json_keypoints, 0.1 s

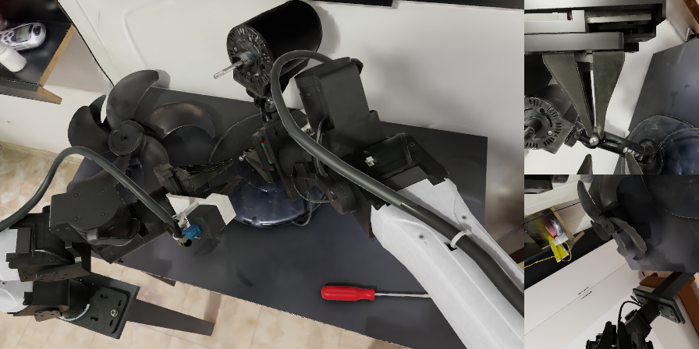R 259 2 328, 18 79 -58, -50 -43 -75, 3. L 226 30 320, 76 -61 -20, -52 -40 -76, 23. Camera 31 -144 781, 39 24 -89, 27 -95 -14
{"right": {"points": [237.2, -93.1, 397.9, 265.0, 6.8, 336.5, 253.5, -3.0, 319.5]}, "left": {"points": [134.6, 103.4, 344.4, 215.1, 21.5, 303.6, 237.3, 38.4, 336.0]}}

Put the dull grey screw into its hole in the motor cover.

{"right": {"points": [237.2, -93.1, 397.9, 264.3, 6.2, 335.5, 254.2, -2.4, 320.5]}, "left": {"points": [140.1, 99.2, 354.1, 221.0, 15.9, 317.1, 242.4, 33.2, 349.5]}}
